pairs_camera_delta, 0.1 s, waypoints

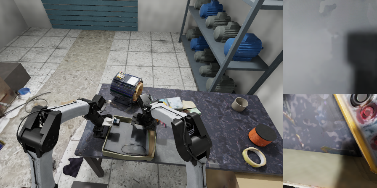R 1 189 869, -25 53 81, 95 30 10, 95. L -189 216 860, 38 68 63, -16 72 -68, 95. Camera 801, 2 -67 -74

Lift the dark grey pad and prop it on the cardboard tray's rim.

R: position x=-19 y=-11 z=-4 rotation rx=+2.2 ry=-4.8 rz=+3.1 | L: position x=-2 y=+10 z=+3 rotation rx=-1.1 ry=-1.2 rz=+0.5
